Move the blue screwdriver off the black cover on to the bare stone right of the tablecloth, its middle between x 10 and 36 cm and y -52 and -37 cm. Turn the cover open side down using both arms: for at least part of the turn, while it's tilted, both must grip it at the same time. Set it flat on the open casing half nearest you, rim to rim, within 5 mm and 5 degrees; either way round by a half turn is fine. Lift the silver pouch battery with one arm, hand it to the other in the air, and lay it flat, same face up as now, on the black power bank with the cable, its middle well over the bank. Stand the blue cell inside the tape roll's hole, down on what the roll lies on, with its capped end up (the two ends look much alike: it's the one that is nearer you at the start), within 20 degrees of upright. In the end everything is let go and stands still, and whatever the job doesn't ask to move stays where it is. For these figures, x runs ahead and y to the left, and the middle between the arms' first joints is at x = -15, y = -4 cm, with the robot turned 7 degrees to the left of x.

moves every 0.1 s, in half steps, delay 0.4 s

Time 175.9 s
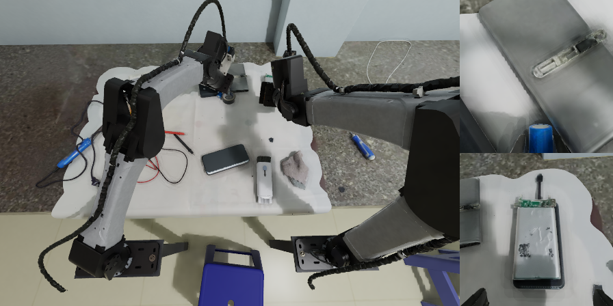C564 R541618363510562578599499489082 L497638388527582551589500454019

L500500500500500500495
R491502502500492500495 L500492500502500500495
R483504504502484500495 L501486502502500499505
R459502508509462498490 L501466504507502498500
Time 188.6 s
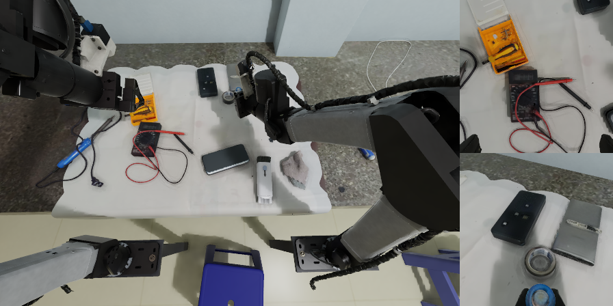C564 R507616360458545579588499548018 L439584324504588548599500490093

R470566563489500495500
R481566543489500495500
R489562526491500496500
R496562507491498496500
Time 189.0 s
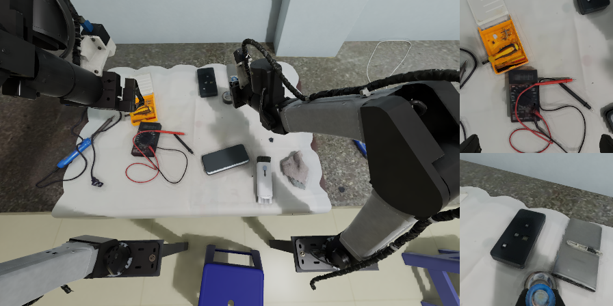C564 R502612370457540581588499548018 L439584324504588548599500490093

R500562500493498496500
R500560498494498499500
R500558498
R500558498
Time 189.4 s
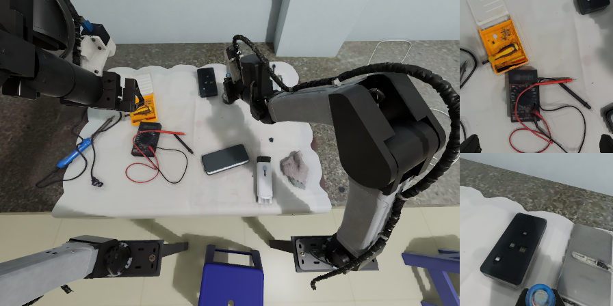C564 R499617375457542580588499548018 L439585324504588548599500490093

R501562496
R503560495
R504558493495500497500
R504552493495500497500
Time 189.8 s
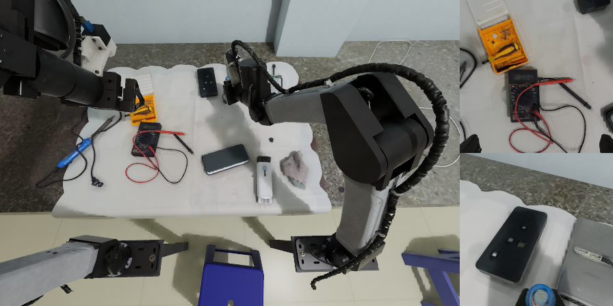C564 R498621376457542580588499548018 L440585324504588548599500490093

R504550491495500497500
R506548491493500496500
R506548491493500496500
R508548492493500496500
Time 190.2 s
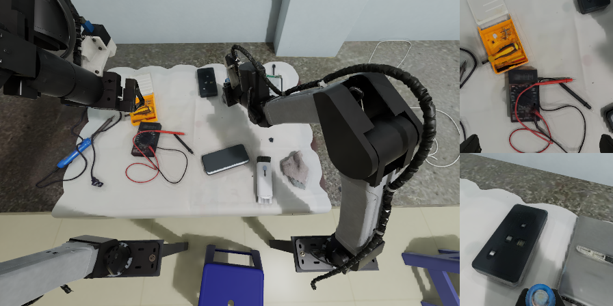C564 R498623376457542580588499548018 L440585324504588548600500490093

R508548492493500496500
R506544491493500496500
R504532491
R501510496
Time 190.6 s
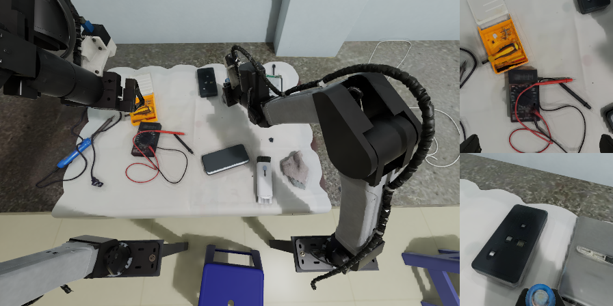C564 R498623376457542580588499548018 L440585324504588548600500490093

hold
hold
R500502498500498500531
R500500498500498500531
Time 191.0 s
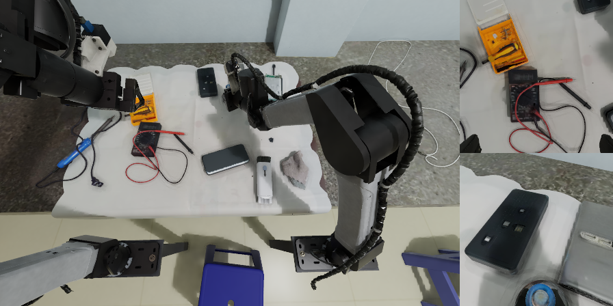C564 R499628375458545579588499548018 L440585324504588548600500490093

R500502498500498500519
hold
hold
hold
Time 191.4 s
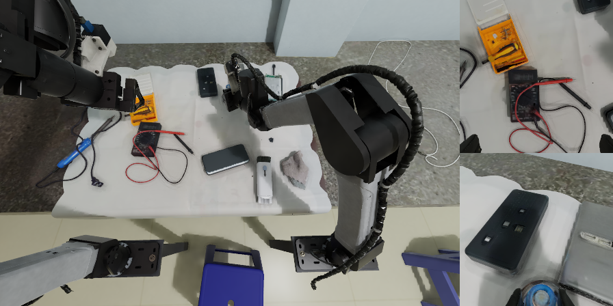C564 R499628375458545579588499548047 L440585324504588548600500490093

R504496493
R508492483
R521476464
R531452450
R546412454503504503540
R558382467503508503540
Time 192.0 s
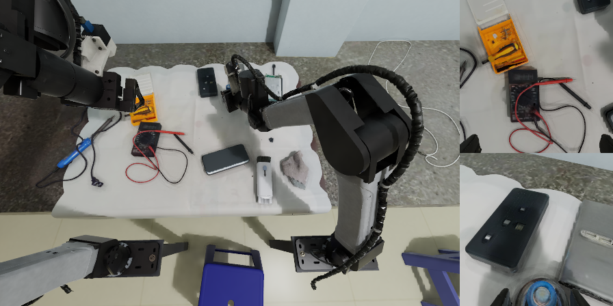C564 R499630374458545578588500548047 L440585324504588548600500490093

R584374477496514499527
R605388474485520492507
R618410457472522489500
R623426437465522485500
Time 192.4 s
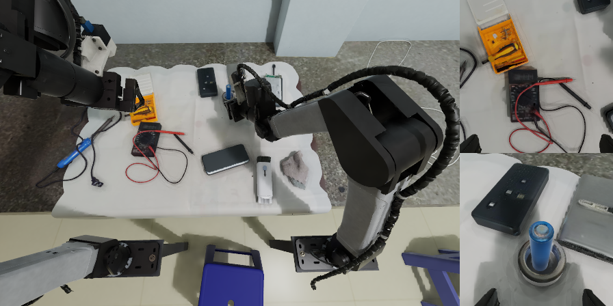C564 R505626365459549577588500547087 L440585324504588548600500490093

R623434417462522487500
R624430405462522487500
R620428388462524488500
R618428372462524488500
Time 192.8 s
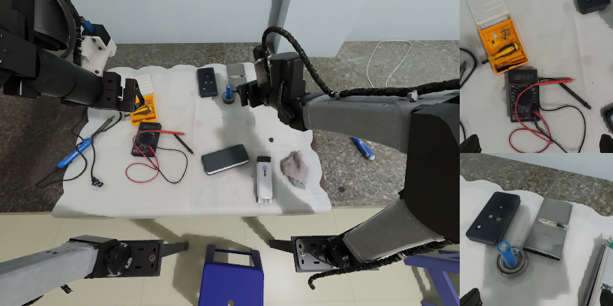C564 R522608362468554578593500538093 L440585324504588548600500490093

R603442367463522491500
R593454366465520491500
R568474389471516493500
R548484413477512494500
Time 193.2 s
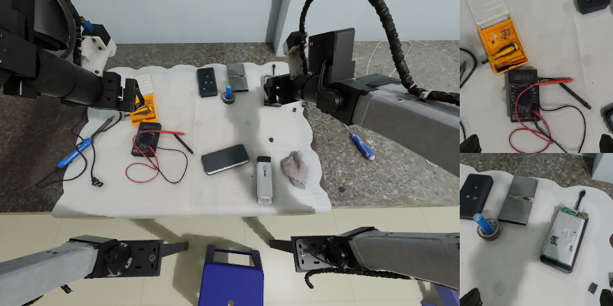C564 R541596348480566572596500527093 L440585324504588548600500490093

R528490443484508496500
R519488465490506498500
R515482481496506499500
R511478488
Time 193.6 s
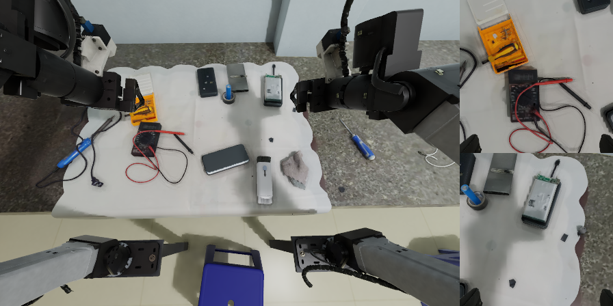C564 R552591333487575564598500520093 L440585324504588548600500490093

R510474492
R510472494
R510474494
R507482496
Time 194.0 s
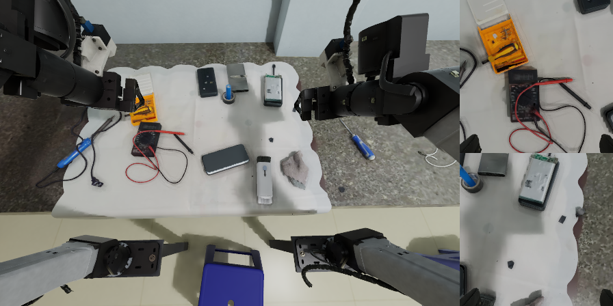C564 R553593329488579560598500519093 L440585324504588548600500490093

R505494497
hold
hold
hold
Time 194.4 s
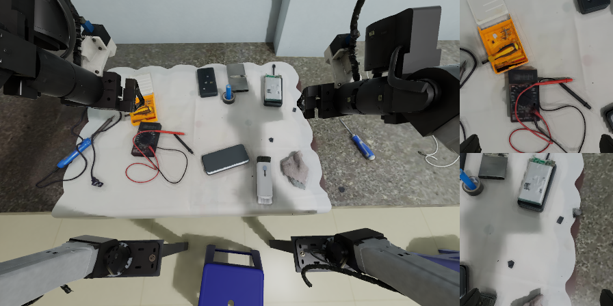C564 R554589328489578562598500517093 L440585324504588548600500490093

hold
hold
hold
hold
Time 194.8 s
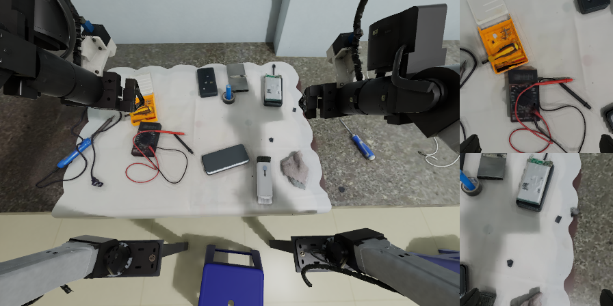C564 R554589328489578562599500517093 L440585324504588548600500490093

hold
hold
hold
hold
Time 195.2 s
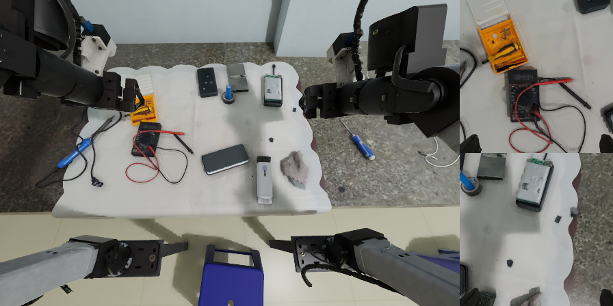C564 R555589328489578562599500517093 L440585324504588548600500490093

hold
hold
hold
hold
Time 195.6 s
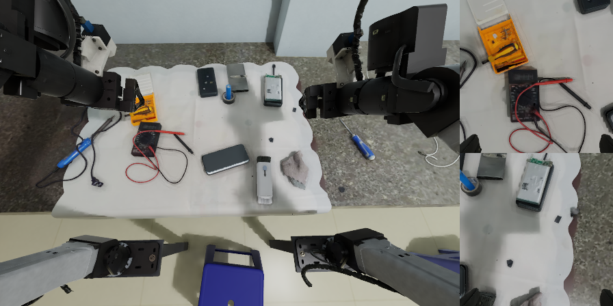C564 R555589328489578562599500517093 L440585324504588548600500490093

hold
hold
hold
hold
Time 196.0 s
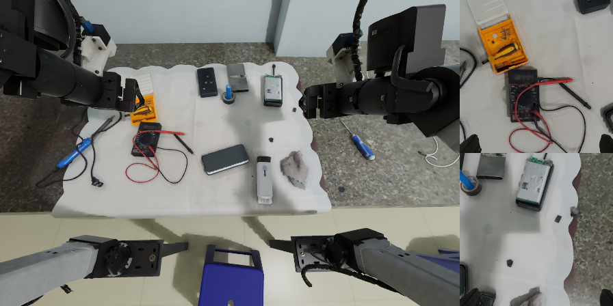C564 R555590328490578561599500517093 L440585324504588548600500490093

done
